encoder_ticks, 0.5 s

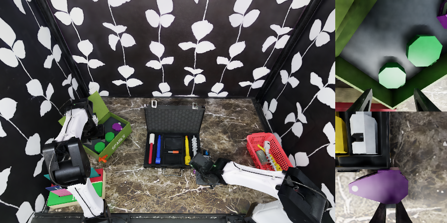R joints 52 83 42 -38 12 51, 188 -131 34, 27 0 -96, -3 -100 -1, 12. L joints 14 105 88 -71 0 1, 337 391 118, 2 1 -100, 23 -97 0, 60. Camera -114 51 893, 64 -1 -77, 0 -100 1
2635,2993,2521,1618,2188,2625,12,2202,3246,3052,1240,2045,2059,60

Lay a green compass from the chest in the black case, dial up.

2629,2965,2653,1472,2179,2549,0,2206,3256,2968,1340,2048,2056,59
